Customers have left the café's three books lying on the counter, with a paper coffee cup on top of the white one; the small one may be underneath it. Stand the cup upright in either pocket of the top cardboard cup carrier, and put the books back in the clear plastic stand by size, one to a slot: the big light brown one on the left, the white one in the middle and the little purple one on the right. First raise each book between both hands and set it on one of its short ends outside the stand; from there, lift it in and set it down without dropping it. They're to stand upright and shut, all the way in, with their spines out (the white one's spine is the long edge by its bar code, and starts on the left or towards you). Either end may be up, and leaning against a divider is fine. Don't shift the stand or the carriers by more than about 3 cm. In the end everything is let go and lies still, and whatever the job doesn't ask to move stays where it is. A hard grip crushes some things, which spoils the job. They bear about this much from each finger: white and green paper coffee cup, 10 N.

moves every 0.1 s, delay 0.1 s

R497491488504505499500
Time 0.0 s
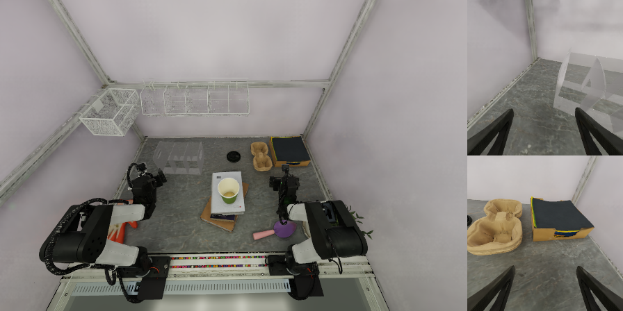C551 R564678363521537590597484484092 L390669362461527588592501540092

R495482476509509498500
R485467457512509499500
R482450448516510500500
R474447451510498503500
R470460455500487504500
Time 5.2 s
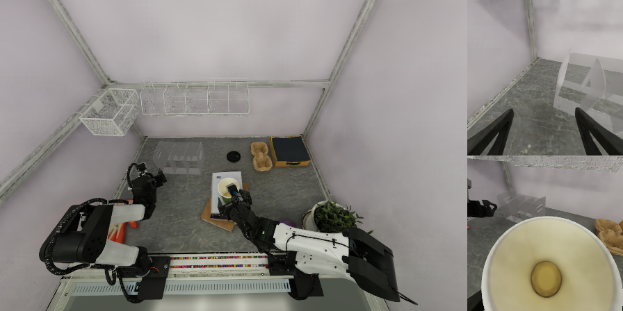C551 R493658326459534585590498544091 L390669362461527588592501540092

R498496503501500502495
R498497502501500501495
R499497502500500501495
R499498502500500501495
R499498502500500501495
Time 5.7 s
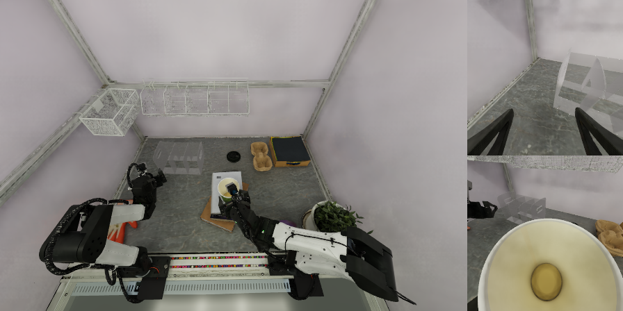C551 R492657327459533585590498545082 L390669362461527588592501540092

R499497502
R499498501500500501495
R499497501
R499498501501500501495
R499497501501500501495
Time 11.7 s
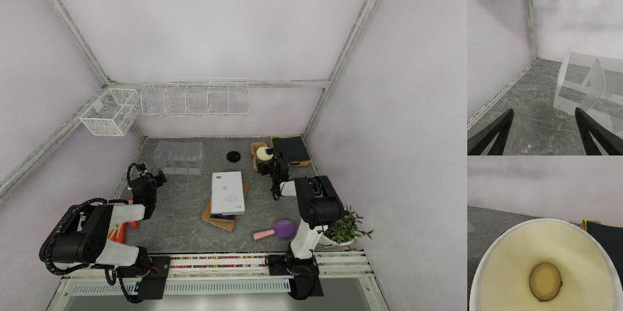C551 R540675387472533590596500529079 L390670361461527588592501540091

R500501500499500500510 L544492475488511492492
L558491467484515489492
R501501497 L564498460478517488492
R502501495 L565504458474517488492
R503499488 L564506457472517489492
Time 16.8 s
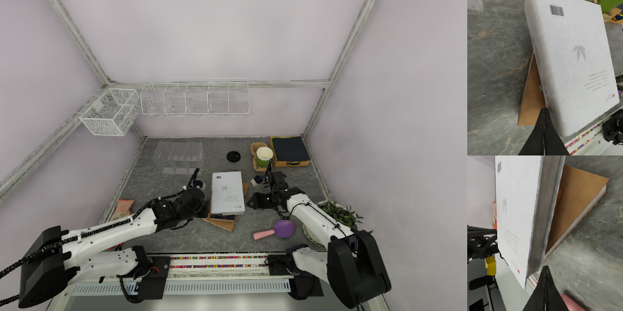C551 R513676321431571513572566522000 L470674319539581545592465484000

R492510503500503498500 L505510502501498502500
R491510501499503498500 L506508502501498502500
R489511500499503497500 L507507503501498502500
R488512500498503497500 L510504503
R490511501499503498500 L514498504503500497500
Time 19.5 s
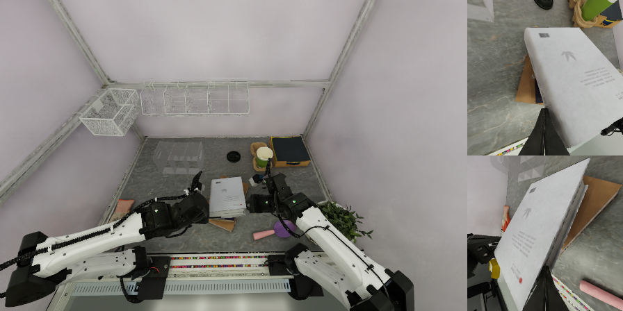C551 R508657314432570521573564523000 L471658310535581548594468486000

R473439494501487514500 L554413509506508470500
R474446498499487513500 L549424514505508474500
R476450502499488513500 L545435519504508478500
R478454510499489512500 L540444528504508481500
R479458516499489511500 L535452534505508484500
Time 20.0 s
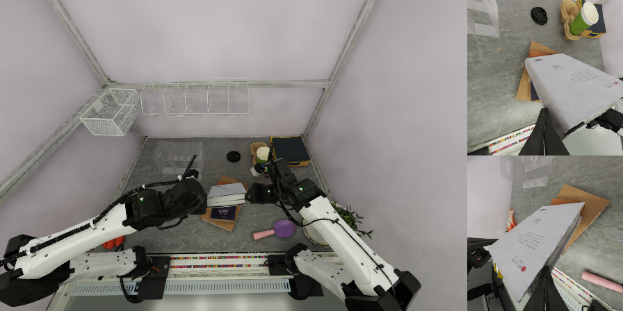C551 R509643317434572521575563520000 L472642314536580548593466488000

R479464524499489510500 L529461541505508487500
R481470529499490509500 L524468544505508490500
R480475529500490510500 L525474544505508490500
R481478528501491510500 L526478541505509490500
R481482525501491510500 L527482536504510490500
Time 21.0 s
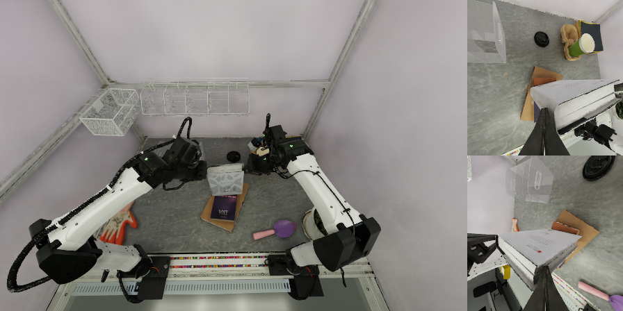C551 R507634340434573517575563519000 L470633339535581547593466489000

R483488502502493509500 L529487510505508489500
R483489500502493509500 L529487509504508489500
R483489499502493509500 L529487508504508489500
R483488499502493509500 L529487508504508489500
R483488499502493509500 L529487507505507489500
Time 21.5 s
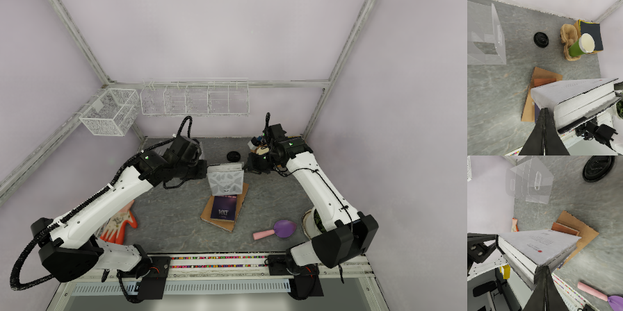C551 R507634341434573517575563519000 L470633340535581547593466488000

R483489499502493509500 L529487507505507489500
R483489499502493509500 L529487507504507489500
R483489499502493509500 L529487507505507488500
R486489500501495508490 L525489507504506491490
R489490500501496506500 L521492507503505493500
R492491500501497505500 L517493506503504494500
R494492501501497505500 L513495506503503495500
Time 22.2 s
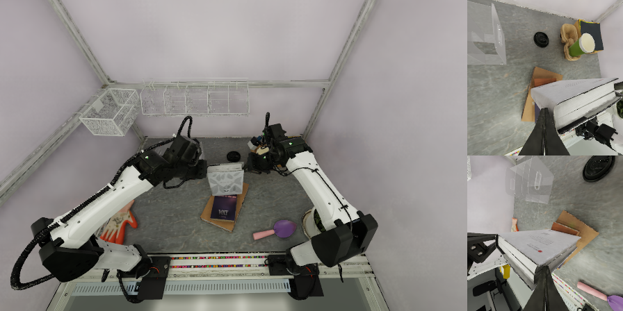C551 R507633341434573517575563519000 L470633340535581547593466488000

R502498502500498503500 L508500506502502497500
R509503502498498501500 L502506506501501500500
R516504503 L496506506
R522506502 L491506505
R525501501498500498500 L486496504501503499514
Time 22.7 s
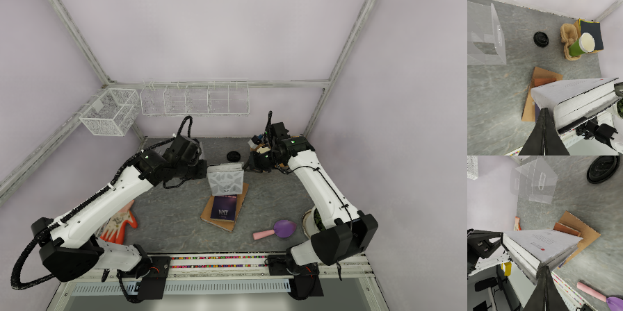C551 R509632341431571516572565522000 L470633340536581547593466487000

R524495499498500497500 L482486501501504500506
R533497501503499489500 L490473499506515500510
R545505502507498481500 L500463497510526501505
R554519503510497473500 L509463495514536501518
R559528504513497467500 L514467494515541502513
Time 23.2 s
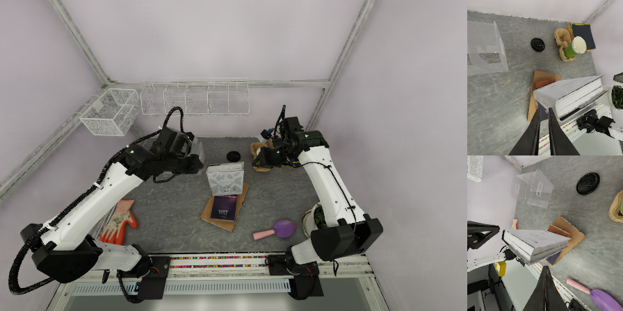C551 R519627343435573521575559528000 L466624342543577547590466473015

R545524501509498473500 L517479493515543503519
R531518498505499481500 L520488495515544504513
R520513497501501488500 L521501495514544504519
R516513497499502491500 L521508496515545503513
R514512497498503493500 L521516495515545502519
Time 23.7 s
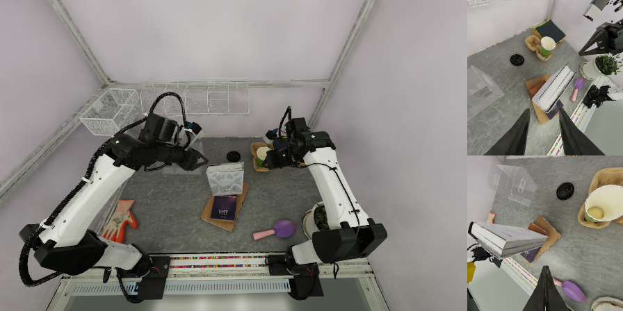C551 R528631345449581527584540538000 L471614340562570535566477429046

R513511497498503494500 L521519495516545501513
R511508498498503495500 L521521495517546500519
R507505498499502497500 L520524495517546499512
R504503498 L515517496512534498506
R501502498 L509510496508522498500
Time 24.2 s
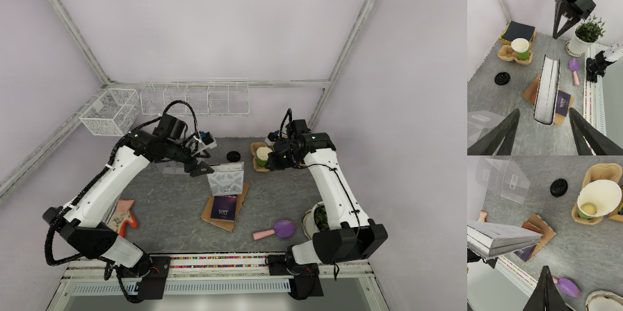C551 R532633344454584528586535536000 L478621340572568513523494403074

L505502495504512497500
L503500497502507497500
L502501498500504497500
L502501498499503498500
L501502499498502498500
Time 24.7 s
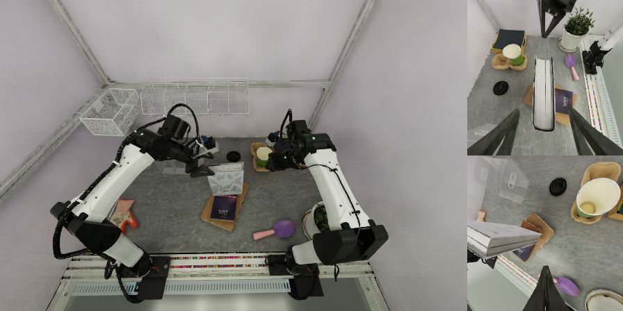C551 R532634344455585528587535535000 L479622339575566507510500400074

L501503500
L500503501
L501504501
L501504501
L500504501
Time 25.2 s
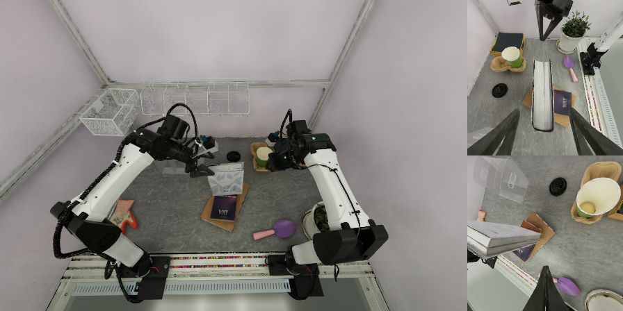C551 R532634344455585528587535535000 L479622338576565505508499400074

L500503500
hold
hold
L502507500
L505513501
L510521502
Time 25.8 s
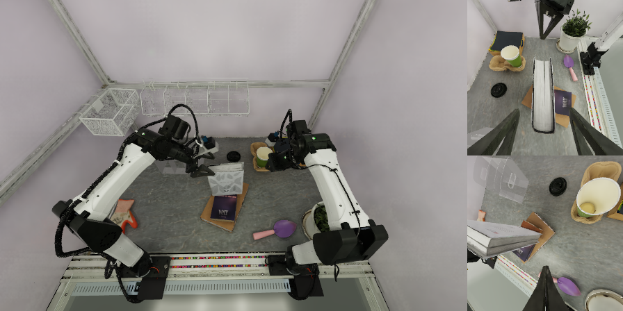C551 R532634344455585528587535535000 L479624339576565504508498400074

L515524503501501500500
L518526505503501499495
L521526506504501499495
L516517507504500499483
L511506507504499499485
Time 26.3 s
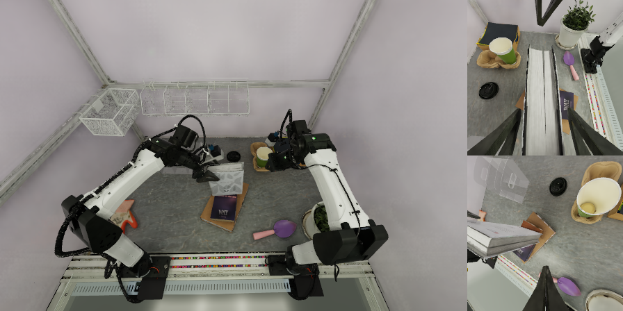C551 R532634344454585528587535536000 L483635339575566501506494400066

L506500507504498500470
L503500504503498501477
L502501503503499501460
L502501502502499501461
L502501502502499501461
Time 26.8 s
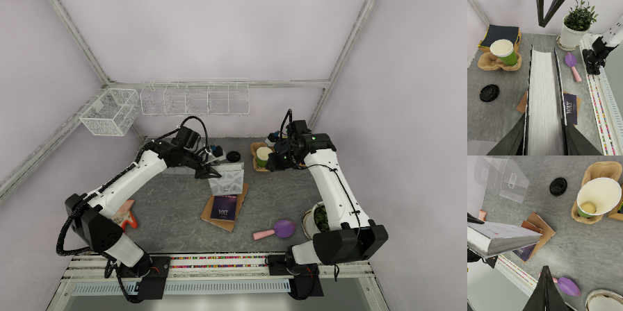C551 R532634344454585528587535536000 L485636340576565502506496400040

L502501502502499501461
L502500502
L502499502
L502494502
L502489502
L502479502
L501470502
L499461502
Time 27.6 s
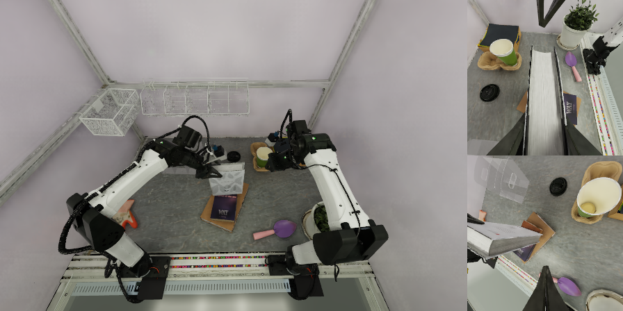C551 R532634344454585528587535535000 L486635340575566502507496400040

L498453500503499498490
L499455498505500496490
L502459497506502493490
L503464497506503491490
L505465498506503490490
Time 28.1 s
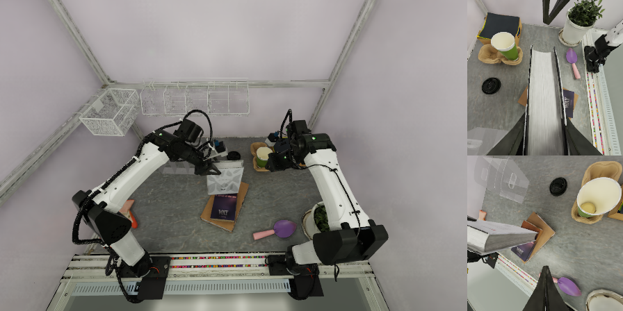C551 R532634344454585528587535535000 L484632341569572502510493401040

L506464500508503489490
L508462501509503489490
L508464501508503489490
L507469499507503490490
L506478497504503492490
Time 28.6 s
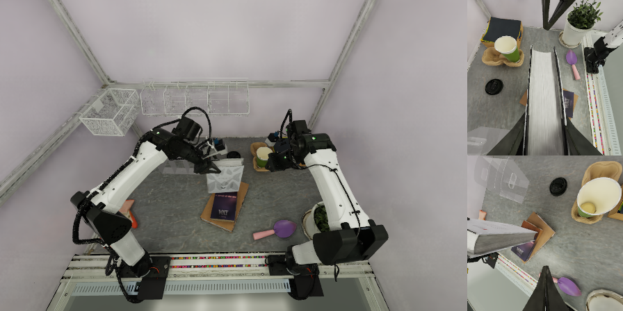C551 R532634344454585528587535535000 L485628341571571504510495401040

L503486495502503494490
L501489495502502496490
L500490496502501497490
L500493498
hold
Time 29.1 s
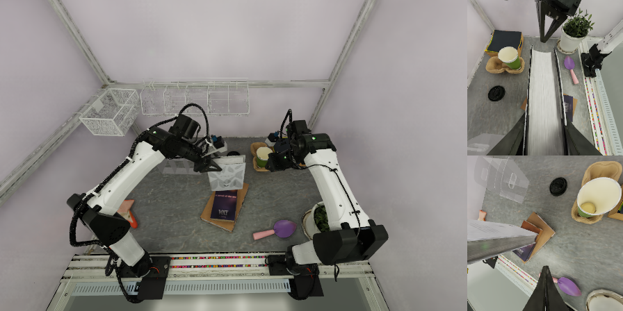C551 R532634344454585528587535535000 L486624340575566504507497400040

L500503502
L500505502
L500505502
L495504510500490501490
L491503517501481501490
L482504515500472501490
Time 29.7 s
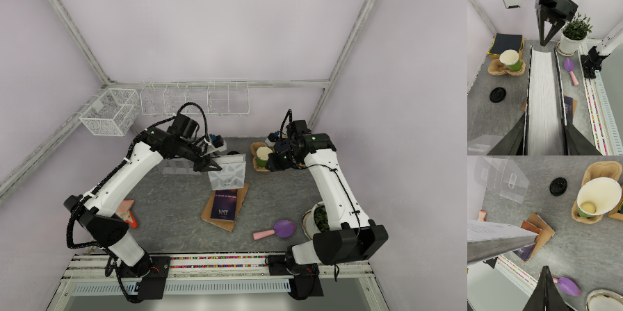C551 R532634344454585528587535535000 L486623340576565505509497400040

L473503513501466502490
L468502511501463502490
L467501513502461503490
L468501516503460503490
L469503519504460503490
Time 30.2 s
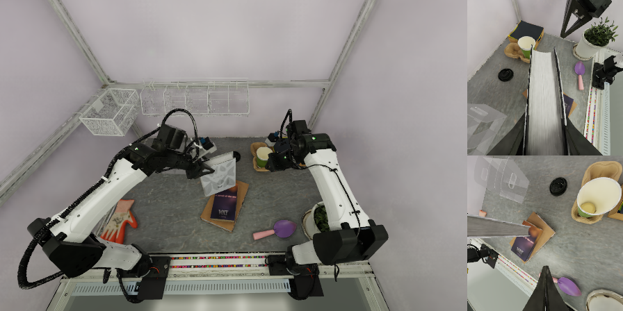C551 R532634344454585528587535535000 L476624338569567528542494409040

L468505519504460503490
L465505520505460502490
L460504522506460502490
L456503523507459502490
L451503525508460502490
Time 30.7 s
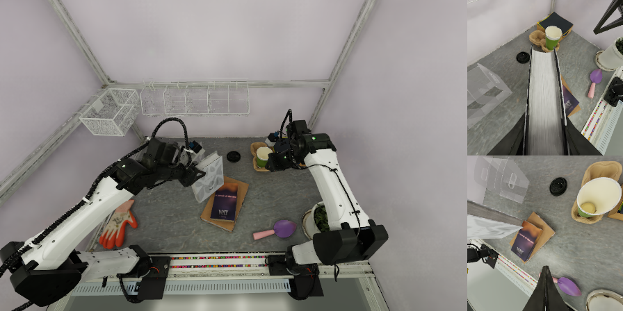C551 R532634344454585528587535535000 L465628336553570548572493431040

L447505525509461502490
L440509527509462503490
L432512529509462503490
L424514532509462504490
L421515532510464505490
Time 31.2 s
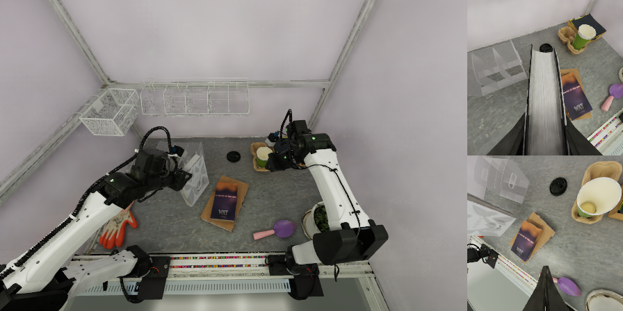C551 R532634344454585528587535535000 L448634337535570562591492458040

L419517529509465507490
L418520526507466508490
L440511522507474507490
L461502519507482507490
L479494517508488507490
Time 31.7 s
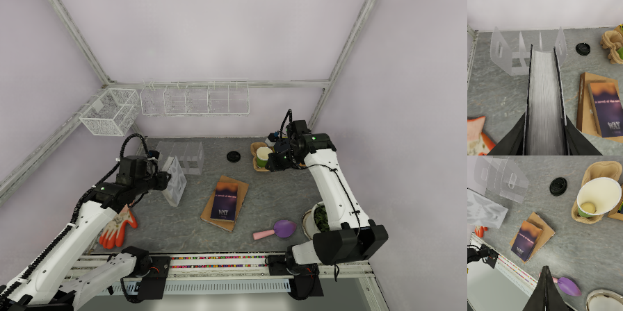C551 R532634344454585528587535535000 L424644341512572568599494489040

L486490516508491506490
L485492516508491506490
L485493514507491506490
L486494513506491506490
L485496511505491506490
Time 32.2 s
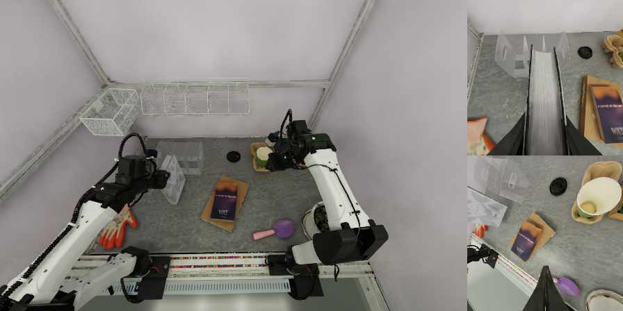C551 R532634344454585528587535535000 L423642343511569571599494490040

L486499508503492506490
L488502505501493506490
L490503503500495505490
L493503501499497504490
L495502500
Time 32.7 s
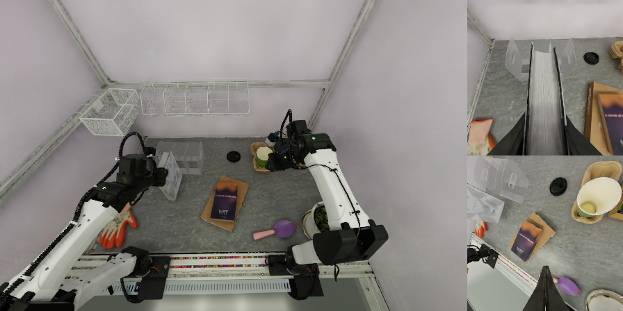C551 R532634344454585528587535535000 L421641345504567574600498496040

L497501500
hold
hold
hold
L501495506500502499490
L502489512500504498490
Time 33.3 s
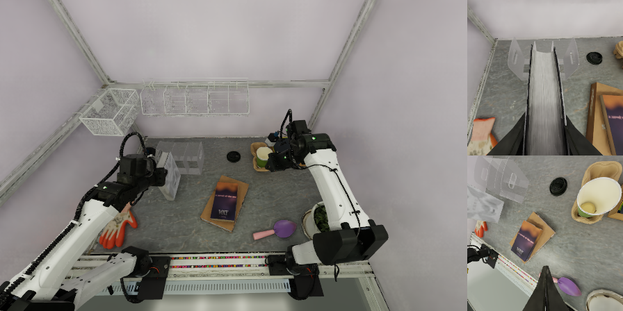C551 R532634344454585528587535535000 L420642345502567574600500497040

L502481527502504498490
L501469540505503497490
L503468550506503497490
L504472553506503497490
L506480554505503497490
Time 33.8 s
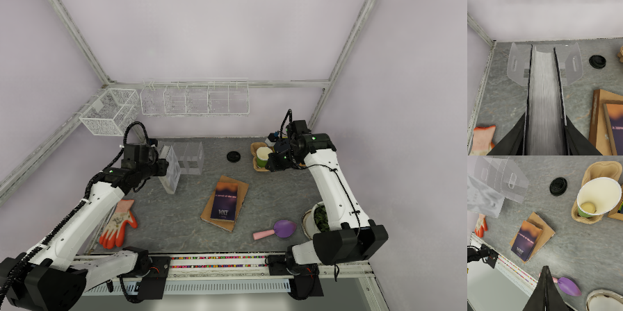C551 R532634344454585528587535535000 L419641357502569572600500497040

L506485552504503497490
L506483553506503497490
L506478555508503497490
L505484547508502497490
L504492539508502497490
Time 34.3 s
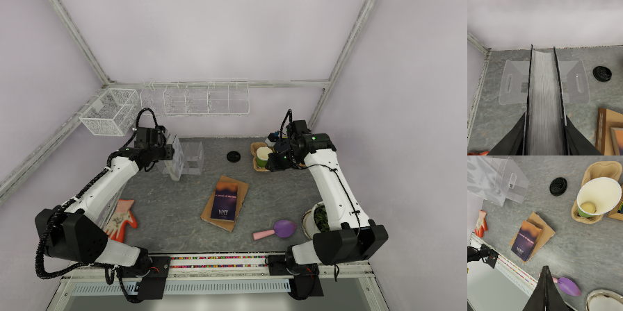C551 R532634344454585528587535535000 L420643378502570571600500497040

L503504523505502497490
L502513513503503497490
L502514507503503497490
L502515504503503498490
L502513503503502498490
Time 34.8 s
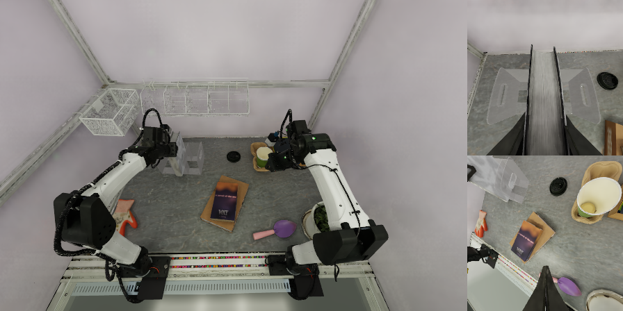C551 R532634344454585528587535535000 L420649385503569573600499497040

L502510504503502498490
L502507503502502498490
L502506500500502498490
L502505499499502498490
L502505498499502498490
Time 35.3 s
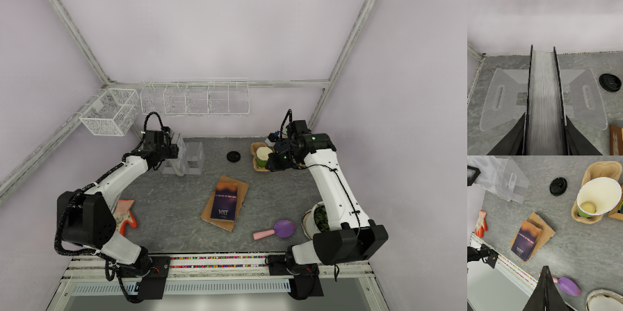C551 R532634344454585528587535535000 L420652386503566575600499497040

L502505498499502498490
L502505498498502498490
L502504498498502498490
L501504498498502499490
L502504498
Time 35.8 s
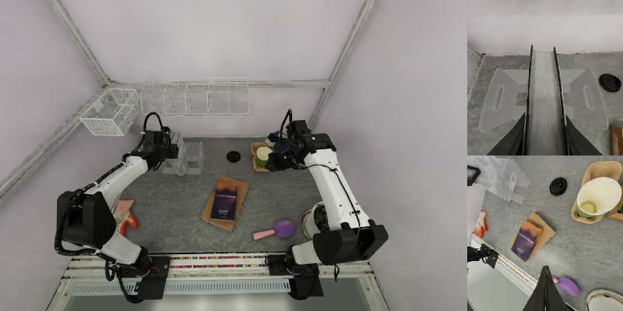C551 R532634344454585528587535535000 L420652386503566575600498497040

L502504498
L503504498
L503504498
R494508492501502500506 L502504498498501499514
R488516484503504501500 L502504498
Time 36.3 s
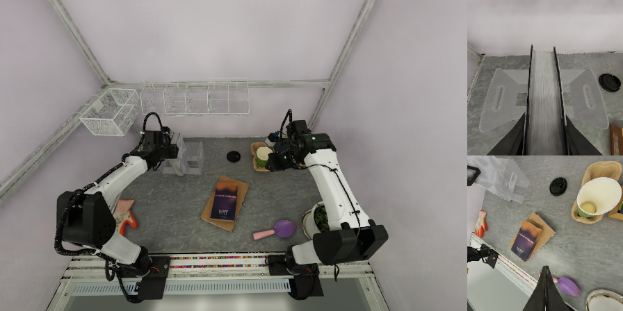C551 R532634344454585527587535535000 L420652386504566575600498496040

R479527472506507503500 L502503498498501499517
R472529468512510504500 L499508494495500501500
R468530470516513505500 L498505483494499501500
R468530477518515506500 L496500475494499502500
R468528484518518507500 L496489460494499501500
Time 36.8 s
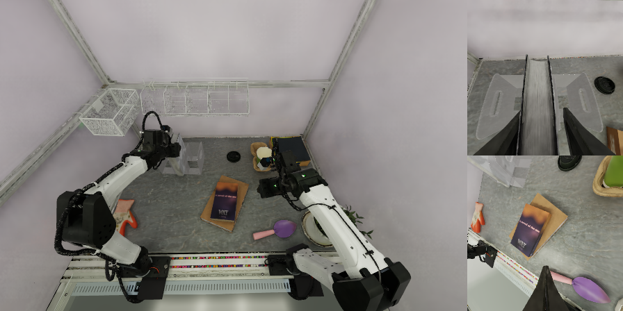C551 R522651324453584529587537533000 L421649387507563578600496494056

R468528487518520508500 L496482447494499501500
R469527490518521508500 L507494435493501500495
R471526494517522509500 L518511429490503499495
R479525507515521510500 L533535427487507497492
R485524516514520510500 L540547429486508496492
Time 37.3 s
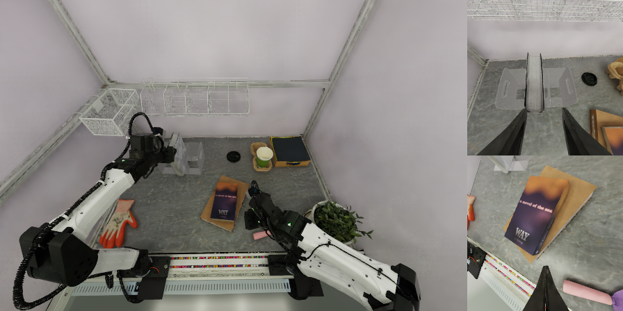C551 R509671306455579540588534532000 L425638370512559580599495490051

R491508523512517510500 L542551431487508495492
R492492522511512509500 L542548433488507494492
R491481520510508509500 L541542436490506494492
R493482517509506507500 L539539439492505494492
R495485514508505505500 L537539441493504494492
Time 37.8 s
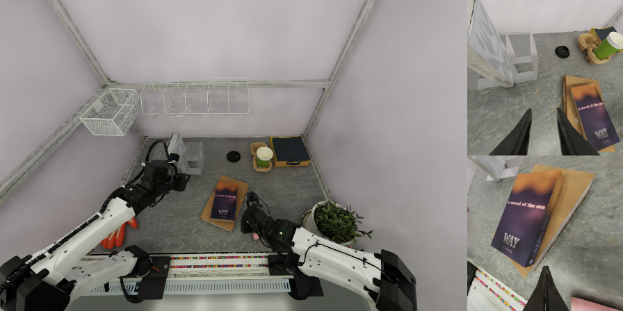C551 R508679308457575550590537523000 L446652343532565569595484472035

R496487512507505504500 L536540442493504494492
R497489510506504503500 L533541447493502495492
R497492506504502502500 L531541451494501496492
R498495503 L519548467495498498492
R498497501 L509553481497495499492
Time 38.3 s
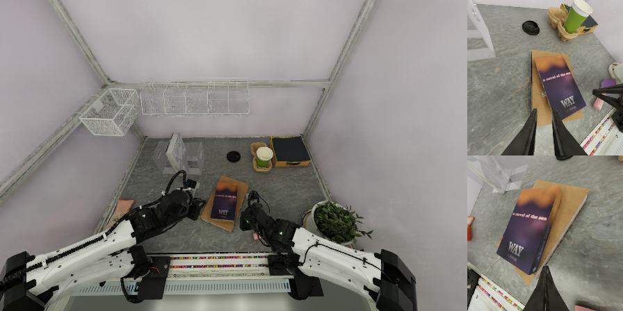C551 R507676311457571556590538521000 L466664318549565558586473457020

R499498500 L497542496498492501492
L493526501500492502493
L494508503501494501495
L492508502501495502495
L490512500499496505495
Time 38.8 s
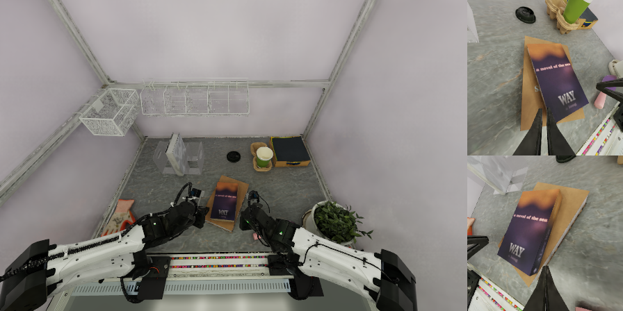C551 R507676312457570557590538521000 L469673316551564558586469460005

L489514499499496506500
L489514498498497506500
L490514497498498505500
L493511498498499504500
L496507498498499503500
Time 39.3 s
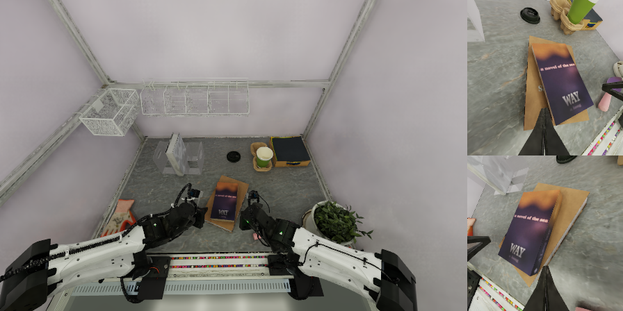C551 R507675312457570557590539521000 L467675316547564560588471462000

L498503499
hold
hold
L502497500
L502497501
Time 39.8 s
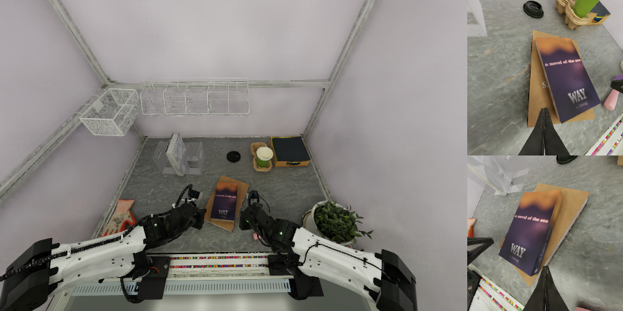C551 R507675312456570557590539521000 L466677315545567559589473464000

L502497501
L502497501
L502497501
L502497501
L502497501
L502497501
L502497501
L502497501
L502497501
L501498500
hold
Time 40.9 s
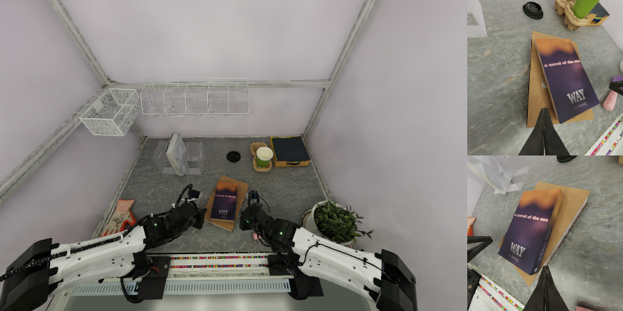C551 R507675311456570556590538522000 L466676316545567559589472464000

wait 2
R498502499507505495500 L501499500500506496500
R497504498514510490500 L502498500499511492500
R496510501513510491500 L505505499500510492500
R499512509510512496500 L507516495500508495500
R501511515508512501500 L510523492500507498500
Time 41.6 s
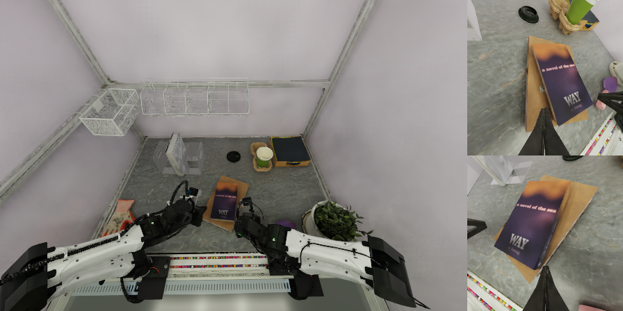C551 R504679308463571560593527526000 L467675317552563557585466460000

R498512512506509503500 L510524494500505500500
R500515508504507502500 L508518496501503499500
R502514505503505501500 L505513497501502499500
R500508504503504502500 L504508497
R499505504503504502500 L505506497
